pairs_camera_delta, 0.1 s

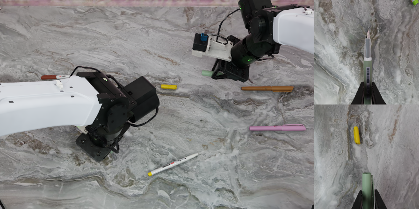R 150 -81 826, -44 32 84, 19 -88 44, 16. L -129 86 738, -24 32 92, 58 -70 40, 10. Camera 724, -1 -54 -84

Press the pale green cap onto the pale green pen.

R: position x=-21 y=+4 z=-17 rotation rx=+4.2 ry=-8.2 rz=-10.9 grip=-16 | L: position x=+8 y=-10 z=-9 rotation rx=+4.5 ry=+10.1 rz=+10.8 grip=-10
